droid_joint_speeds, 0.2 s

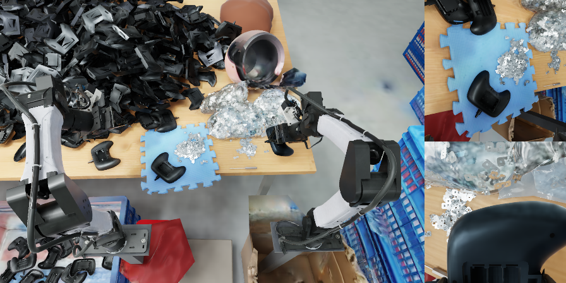R joints 0 89 57 -37 -21 -7, 336 -246 97, 33 37 -87, 26 -92 -30, 64. L joints 19 79 79 -75 38 9, 285 302 245, 40 -51 -76, -3 -84 54, 84. Camera -192 21 886, 55 -2 -84, -2 -100 1

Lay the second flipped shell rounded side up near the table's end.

[-0.01, -0.03, -0.19, 0.24, 0.57, -0.42, 0.75, 0.01, -0.01, 0.00, 0.01, 0.00, -0.01, 0.09]
